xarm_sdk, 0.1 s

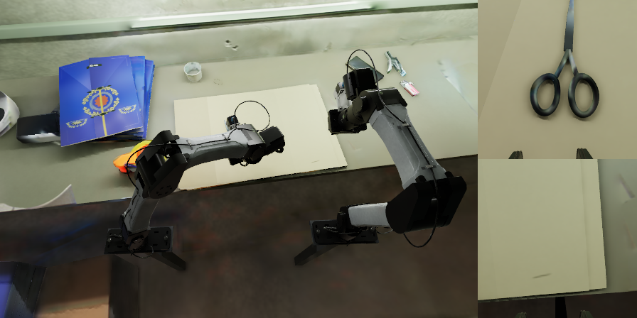R 283 -304 194, 36 1 -93, 3 -100 1, 34. L 280 10 86, 56 23 -80, 37 -93 -1, 34. Camera -189 24 902, 46 -2 -89, -4 -100 0
right.set_servo_cartesian([282.7, -304.1, 194.0, 179.6, -20.8, 2.0])
right.set_gripper_position(317)
left.set_servo_cartesian([279.8, 9.8, 86.2, -179.2, -37.3, 21.0])
left.set_gripper_position(316)

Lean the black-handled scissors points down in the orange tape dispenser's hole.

right.set_servo_cartesian([281.6, -310.4, 204.1, 180.1, -23.0, 2.8])
right.set_gripper_position(308)
left.set_servo_cartesian([281.8, 2.2, 84.2, -178.7, -39.5, 21.7])
left.set_gripper_position(303)
